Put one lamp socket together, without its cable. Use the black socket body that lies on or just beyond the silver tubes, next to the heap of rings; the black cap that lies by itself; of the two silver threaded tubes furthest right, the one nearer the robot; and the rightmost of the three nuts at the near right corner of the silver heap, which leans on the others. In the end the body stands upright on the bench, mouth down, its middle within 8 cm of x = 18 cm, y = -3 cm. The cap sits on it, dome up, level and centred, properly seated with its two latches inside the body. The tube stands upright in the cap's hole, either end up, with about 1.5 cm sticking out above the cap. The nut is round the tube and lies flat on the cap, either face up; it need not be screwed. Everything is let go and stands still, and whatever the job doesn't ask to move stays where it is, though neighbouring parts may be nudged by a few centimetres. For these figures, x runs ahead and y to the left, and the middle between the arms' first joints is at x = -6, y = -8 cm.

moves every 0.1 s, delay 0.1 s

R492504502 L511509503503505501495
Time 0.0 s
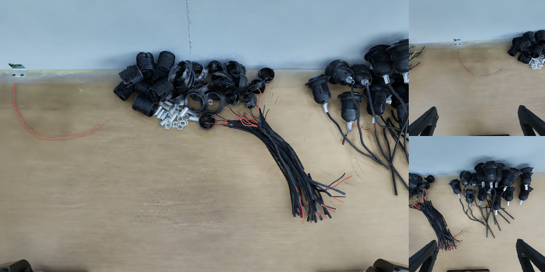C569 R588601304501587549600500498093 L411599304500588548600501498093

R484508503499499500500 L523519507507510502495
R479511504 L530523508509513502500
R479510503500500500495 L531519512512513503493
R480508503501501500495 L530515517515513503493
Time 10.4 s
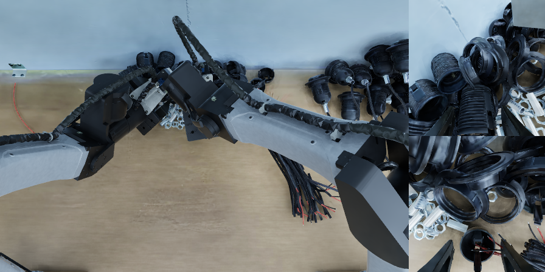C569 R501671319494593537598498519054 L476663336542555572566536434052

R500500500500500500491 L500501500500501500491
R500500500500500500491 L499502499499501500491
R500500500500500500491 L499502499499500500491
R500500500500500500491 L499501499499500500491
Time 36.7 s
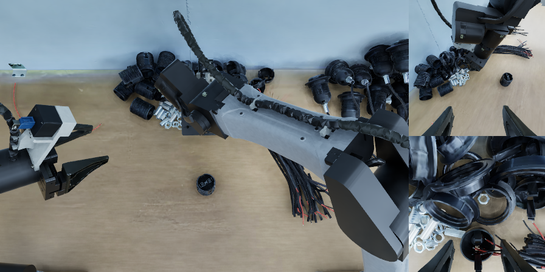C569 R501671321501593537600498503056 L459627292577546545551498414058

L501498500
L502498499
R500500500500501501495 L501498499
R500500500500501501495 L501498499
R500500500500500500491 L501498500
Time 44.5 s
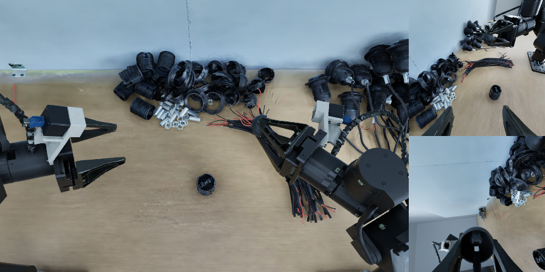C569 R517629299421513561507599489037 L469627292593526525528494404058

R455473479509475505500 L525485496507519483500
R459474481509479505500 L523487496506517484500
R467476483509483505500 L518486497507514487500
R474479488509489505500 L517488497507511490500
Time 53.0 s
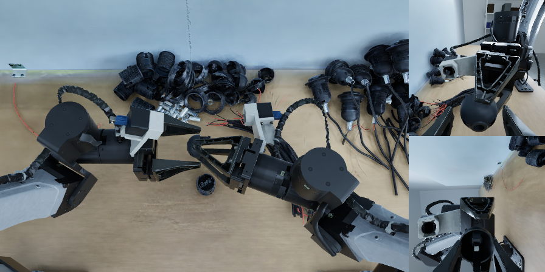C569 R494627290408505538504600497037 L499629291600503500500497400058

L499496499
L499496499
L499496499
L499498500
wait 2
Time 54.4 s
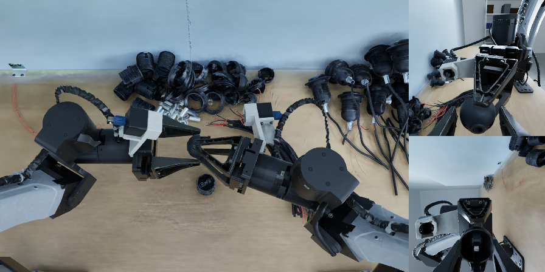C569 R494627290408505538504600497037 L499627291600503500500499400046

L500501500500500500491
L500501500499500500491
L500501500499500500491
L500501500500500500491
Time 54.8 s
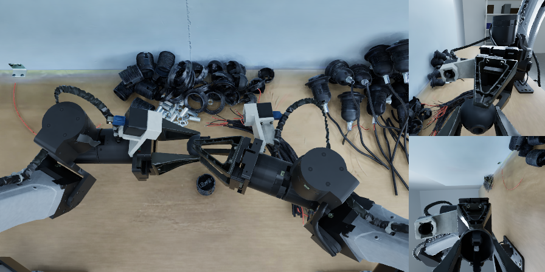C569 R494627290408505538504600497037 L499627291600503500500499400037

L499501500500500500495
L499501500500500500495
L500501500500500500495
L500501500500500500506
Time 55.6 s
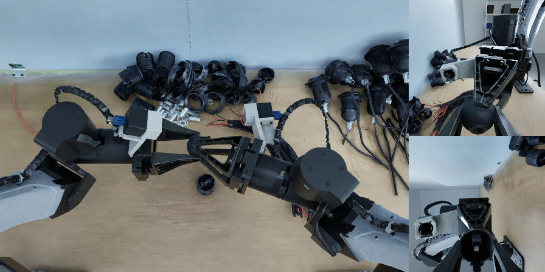C569 R494627290408505538504600497042 L499627291600503500500499400037

R500501501500501500515
hold
hold
hold
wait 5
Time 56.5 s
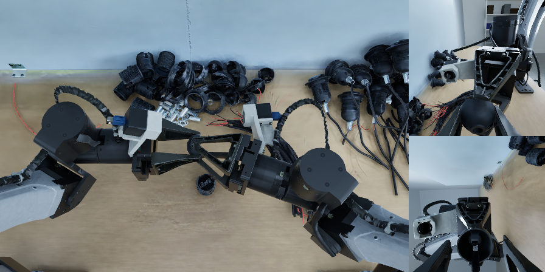C569 R494627290407505538505600497062 L499627291600502500500499400037

R516501498 L490502499
R530502497 L481503498
R531502494 L481503498
R522503490504498493500 L486501495499500506500
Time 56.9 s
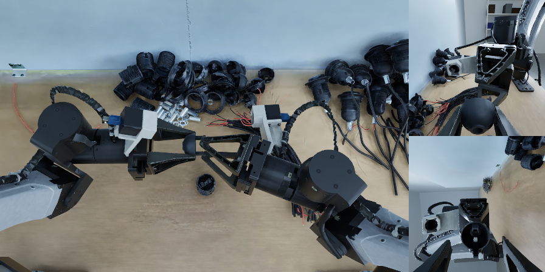C569 R501627291409504542504600498062 L495629292600503503503497400037

R512509486507496485500 L493499492498499513500
R511517483509497479500 L496502492496497519500
R511523482510498475500 L498508495494495524500
R511528482510499473500 L498522495489494529500
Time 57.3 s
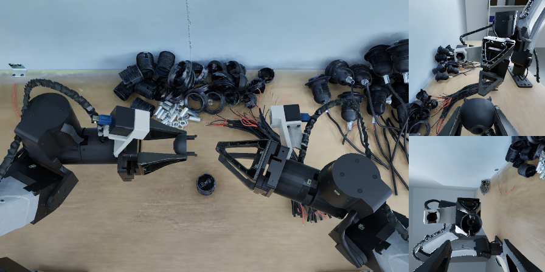C569 R505626287409510541516598510062 L494624291599513505505501400037

R511530483510501472500 L497530492487493531500
R511529485511502472500 L495530490487493532500
R513527487512503472500 L494527489489493531500
R514525489513503472500 L494522490490493531500
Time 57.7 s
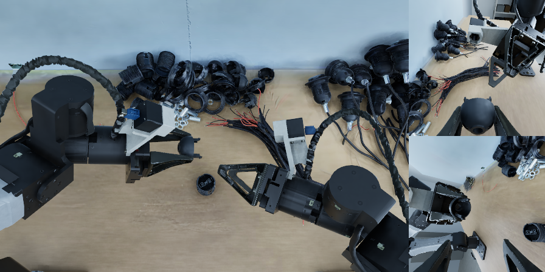C569 R507633281413526543538590523062 L496629290591540508512492401037

R515522489513504472500 L493520491491492530500
R516520490514504473505 L492520492491492530500
R517519490514504473505 L491522492491492531500
R518519492514505473500 L490521492491492531500
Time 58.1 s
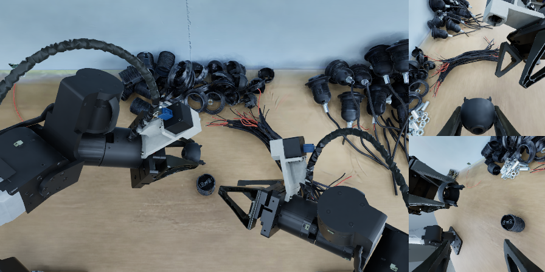C569 R510639276421539547558574535066 L496632289577563510520490403037

R519517492514506473500 L490519492491491531500
R520516493515506473500 L489517493491491530500
R521514494516507474500 L488516493491490530500
R521514496516507474500 L488515492492490530500
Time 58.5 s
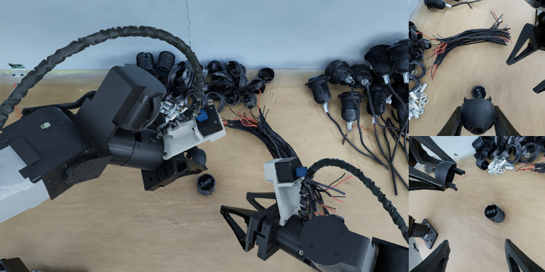C569 R512645270432550554573551545066 L497636288557582509528491404037

R520513497516507475500 L488515491492490530500
R518512499517508476500 L490517491492491531500
R517514499517508475500 L492520491492490531500
R511521498515508479500 L493520491492491530500
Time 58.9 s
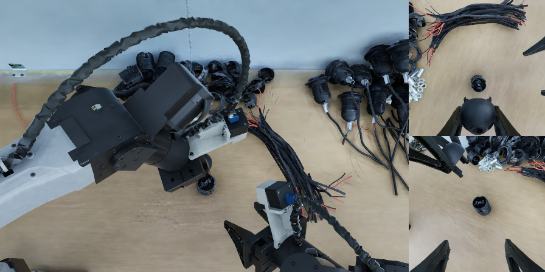C569 R515651266444555562582525551066 L500640287533594506536494407037

R506526497512508484500 L492518491492491528500
R503523498509508491500 L490513493494492523500
R498521499508507496500 L488511494495493520500
R496518500507507499500 L487510493496494517500
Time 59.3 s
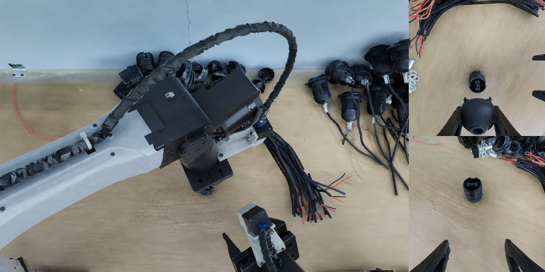C569 R515661263456558569585503552066 L502645286513599502543496410037

R495520499506506499500 L489509493496495515500
R497518499505506499500 L490509493496496513500
R498510501504505501500 L490506493497497511500
R500501503503505503500 L490507494497498509500
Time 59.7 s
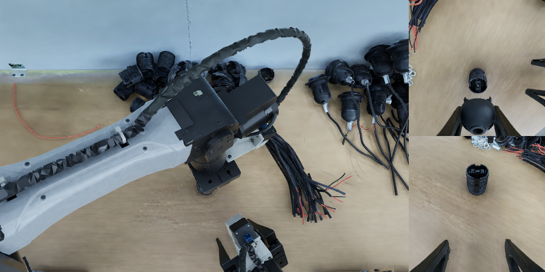C569 R513668262460557572586496551066 L502648286505600500546498411037

R501496504502504504500 L490508494498498507500
R502496503502504503500 L491509494498499506500
R504497503501503501500 L491510494498499505500
R505498503501503500500 L491513494498499505500
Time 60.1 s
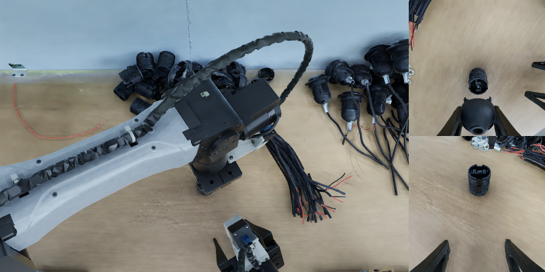C569 R512668262459555573587498550066 L502649286502600500547499412037

R505498503501503500500 L491514494498499505500
R505498503501503500500 L492513495498499505500
R505498503501503500500 L492510495498500505500
R505498503501503500500 L492507495498500505500
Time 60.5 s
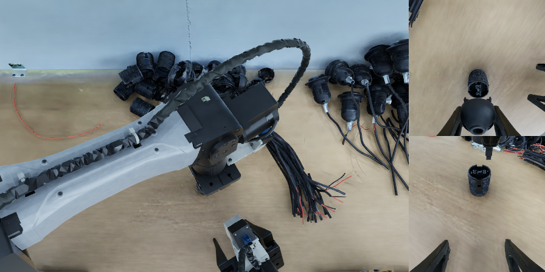C569 R512668262459555573587499550066 L502652286502600500547499412037

R506499503501503500500 L491506494498500505500
R505499503501503499500 L491505494498500505500
R505499502 L490505494498500505500
R504499502 L490505494498500505500
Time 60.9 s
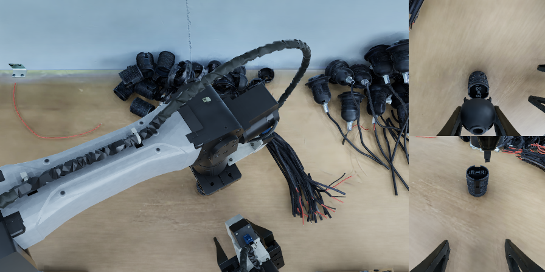C569 R513668262460555573588499548066 L502653286502600500547499412037

R503498502 L490505494498500505500
R502498501 L490504494498500505500
R502498501 L490503494498500505500
R502498501 L490503493498500505500
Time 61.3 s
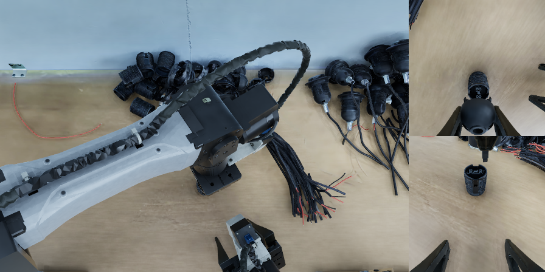C569 R513668262461555574588499548066 L502653286502600500547499412037

R501498501 L490503493498500505500
R501498501 L490504494498500505500
R501498501 L490503494498500505500
R501498501 L490503494498500505500
R501498501 L490503493498500505500
R501498501 L490503493498500505500
R501498501 L490503494498500505500
L490503494498500505500
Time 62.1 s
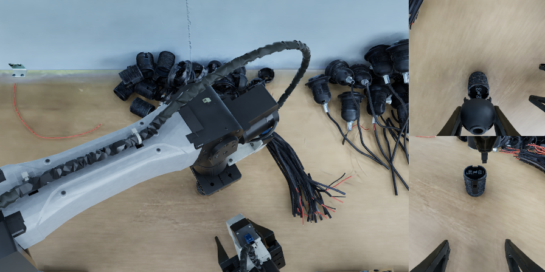C569 R513668263461555574588498547066 L502653286502600500547499412037

L490503494498500505500
L490503493498500505500
L490503493498500505500
L491503494498500505500
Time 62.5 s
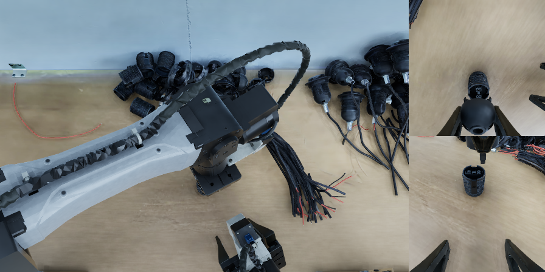C569 R513668263462555574588497547066 L502653286502600500547499412037

L491502494498500505500
L491502494498500505500
L492505495498499505500
L493508495498499505500
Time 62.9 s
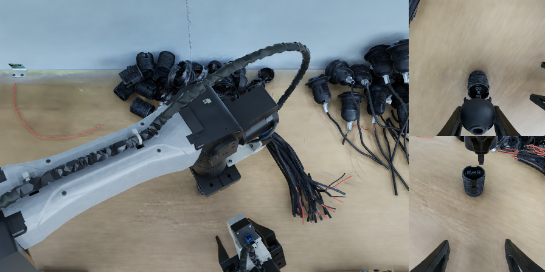C569 R513668263462555574588498547066 L502653286502600500547499412037

L493511495497500505500
L493511495497500505500
L493508495498500505500
L494505495498500504500
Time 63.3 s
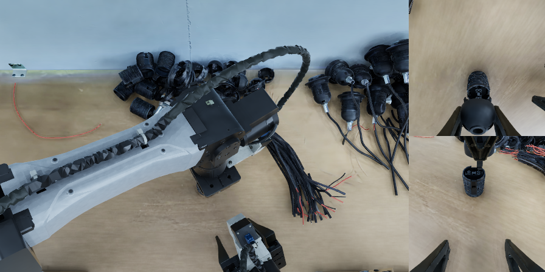C569 R513668263462555574588498547066 L501655286500600499547499412037

L494504496498500503500
L494504496498500503500
L494504496498500503500
L494503496498500504500
L494503495498500504500
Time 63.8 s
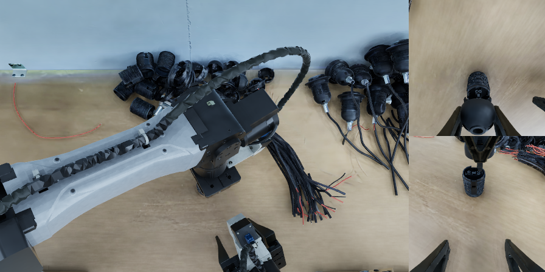C569 R513668263462555574588498547066 L502656286500600499547499412037

L494503496498500503500
L494502496498500503500
L494501496499500503500
L494501496499500503500
L494501496499500503500
L494501496499500503500
L494501496499500503500
L495501496499500503500
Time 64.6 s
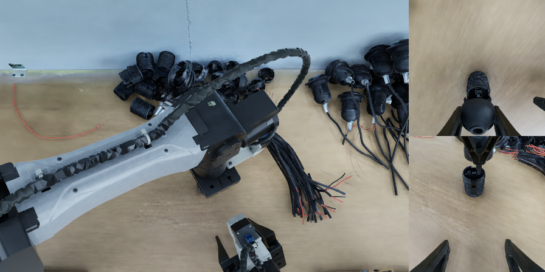C569 R513668263462555574588498547066 L501656285499600498547499412037

L496500497
L497500498
hold
hold
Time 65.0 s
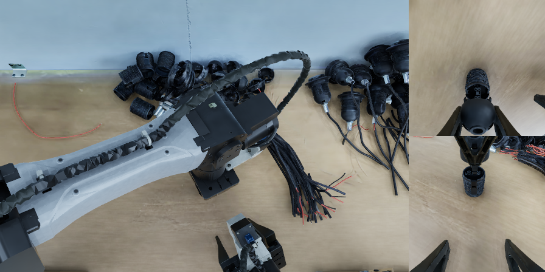C569 R513668263462555574588498547066 L500656284497600498547500412037

hold
L498502500
L498504499
L499503500
hold
L502499502
L502499502
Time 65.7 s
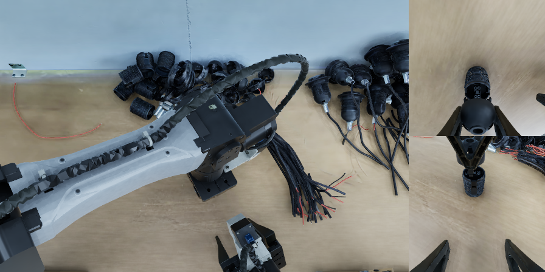C569 R513668263462555574588498547066 L499657284496600497547500412037

L502499502
L502500502
L502500502
L502500502
L502499502
L502500502
L502499501
L502500501
L502500501
L502501501
L502503502
L502503501
L502503501
L502502501
L502501501
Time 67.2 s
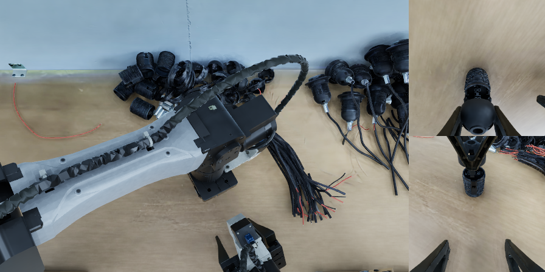C569 R513668263462555574588498547066 L500658284496600498547500412037

L501501501
L501501501
L501501501
L501501501
L501501501
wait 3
L500503500
L500505500
L500504500
L500503500
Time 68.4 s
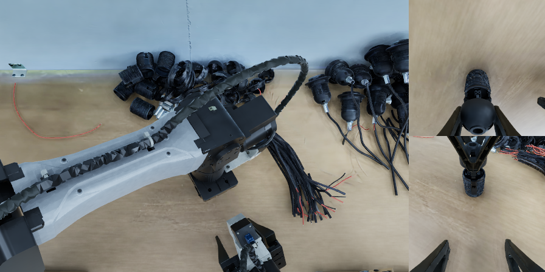C569 R513668263462555574588498547066 L500659284496600498547500412037

hold
hold
hold
hold
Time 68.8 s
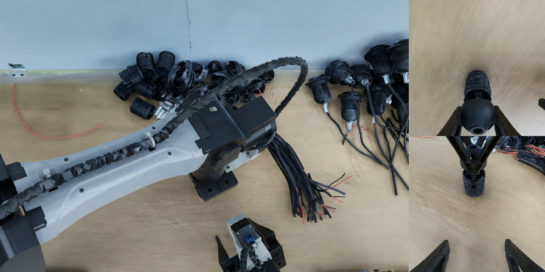C569 R513668263462555574588498547066 L500659284497600498547500412037

L500501500
L500503500
L500503500
L500503500
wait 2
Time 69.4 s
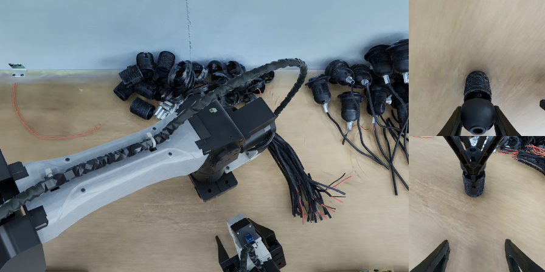C569 R513668263462555574588498547066 L500660284497600498547500412037

hold
L500502500
L500504500
L500503500
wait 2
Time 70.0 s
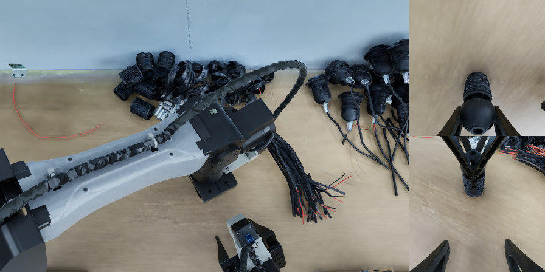C569 R513668263462555574588498547066 L500661284496600498547500412037

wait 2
L500502500
L500504500
L500506500
L500506500
L501505500
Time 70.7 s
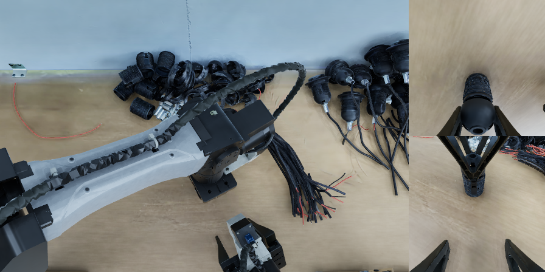C569 R513668263462555574588498547066 L500662284496600498547500412037

L501503500
hold
hold
hold
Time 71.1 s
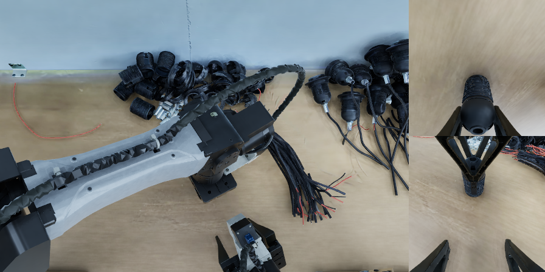C569 R513668263462555574588498547066 L500663284496600498547500412037

L500500500500500500514
L500500500500500500513
L500500500500500500508
hold
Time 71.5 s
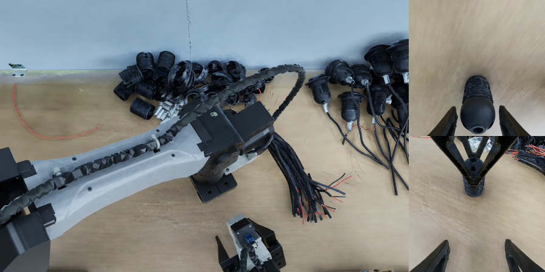C569 R513668263462555574588498547066 L500663284497600498547500412050

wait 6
L499486503499502500500
L499472507499503500500
L499471517500512500495
L498477525500519500495
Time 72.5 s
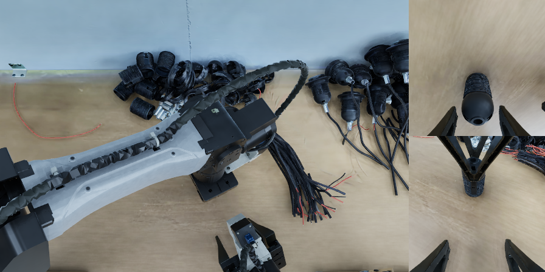C569 R513668263462555574588498547066 L501657286498600499544500410048

L492490530499525502491
L490497532498528503491
L492497533499530503491
L495493534500531501492
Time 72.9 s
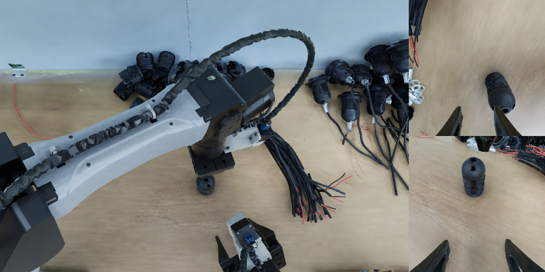C569 R513668263462555574588498547066 L500656295496600498527499404037

L496493534500532501491
L495494533499532501492
L494498535499530502491
L492502536499527502494
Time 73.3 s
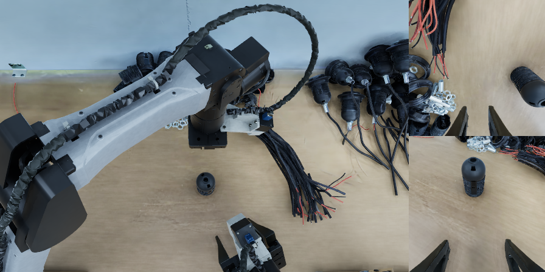C569 R513668263462555574588498547066 L499656308495600501496501400023

L492507534499519503500
L492510529499513503500
L494510523499508503500
L495507518499505502500
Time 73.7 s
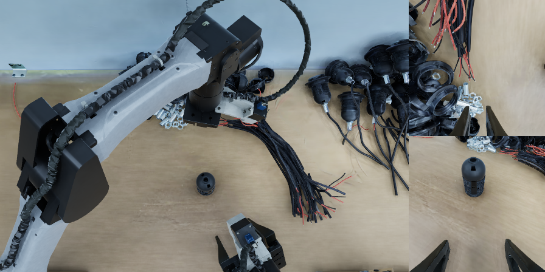C569 R513668263462555574588498547066 L498660319492600501482500402020

L496504516499504501500
L496504511
L496504506
L496505503
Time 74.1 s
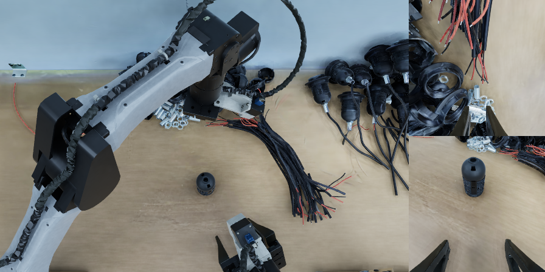C569 R513668263462555574588498547066 L497663323491600502480500402020

L498507503
L498509503
L499510505
L498508504
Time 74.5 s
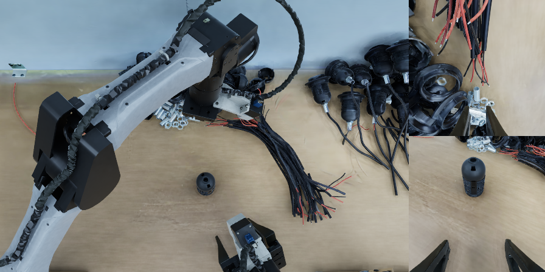C569 R513668263462555574588498547066 L497665322490600501479499402020

L498505504
L498503504
L498501504
L498500504
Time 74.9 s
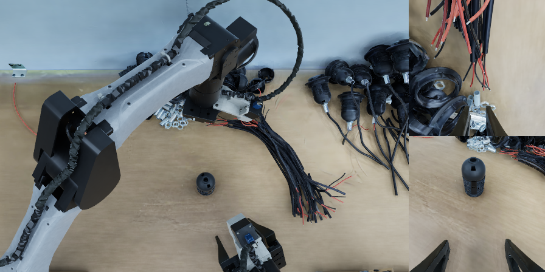C569 R513668263462555574588498547066 L497666323490600501479499402020

L498500503
L498500503
L498500503
L498500503
L498500503
L498500503
L498500503
L498500503
L499500503
L499500502
hold
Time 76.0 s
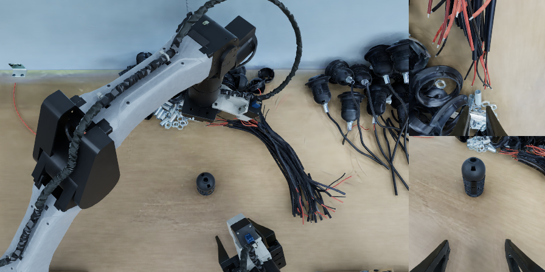C569 R513668263462555574588498547066 L497666323490600501479499402020

hold
hold
hold
hold
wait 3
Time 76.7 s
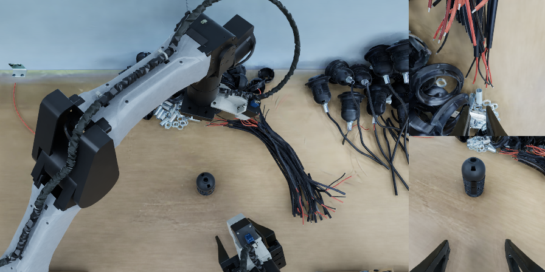C569 R513668263462555574588498547066 L496666324490600501479499402020

L502500500
L502500500
hold
L502499500
L502498500
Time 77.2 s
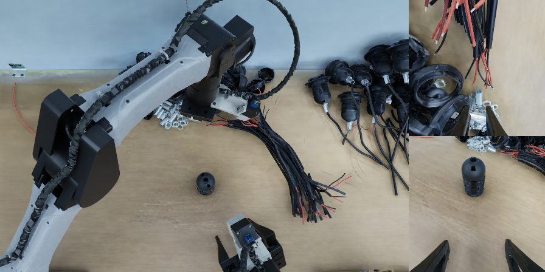C569 R513668263462555574588498547066 L496667324491600501479499402020

L502498500
L502498500
L502498500
L501498500
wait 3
L501505498
L501510497
L500511497
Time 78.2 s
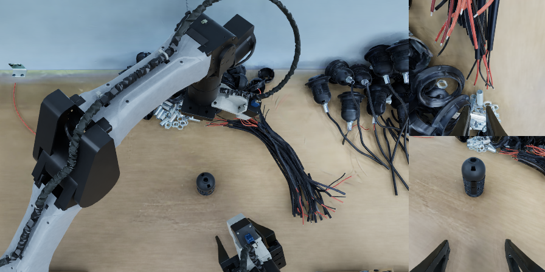C569 R513668263462555574588498547066 L497667324491600501479499402020

L500511496
L502508498
L502508498
L502507498
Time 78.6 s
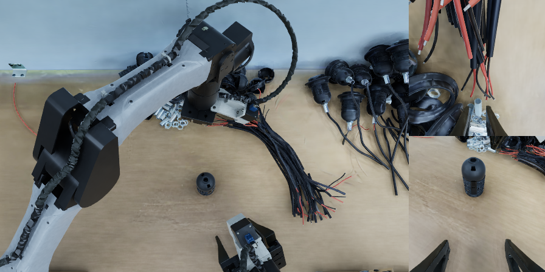C569 R513668263462555574588498547066 L496671323491600500479498402020

L502508498
L502507498
L501506497
L501503497
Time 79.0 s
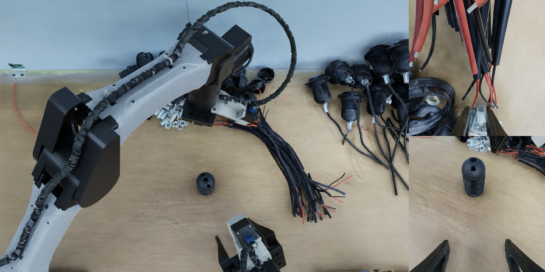C569 R513668263462555574588498547066 L496673323491600501479499402020

L501501497
L501501497
L501501497
L501501497
L500501497
L500501497
L500501497
L500500497
